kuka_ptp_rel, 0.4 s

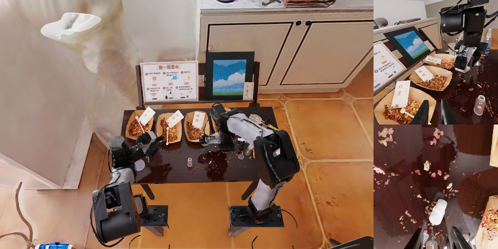R joints 23 100 66 -55 8 -65, 287 -128 44, 6 -11 -99, 100 -4 6, 36. L joints 17 67 13 35 73 25, 263 146 151, 55 -83 -11, -84 -53 -13, 18. Camera -154 30 940, 53 2 -85, 1 -100 -2

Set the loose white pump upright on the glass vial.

R: PTP_REL {A1 -0.57, A2 3.35, A3 0.32, A4 1.00, A5 -0.76, A6 -0.23}
R: GRIP(37.4)
L: PTP_REL {A1 0.00, A2 0.22, A3 -0.04, A4 0.06, A5 -0.52, A6 -0.41}
L: GRIP(18.7)
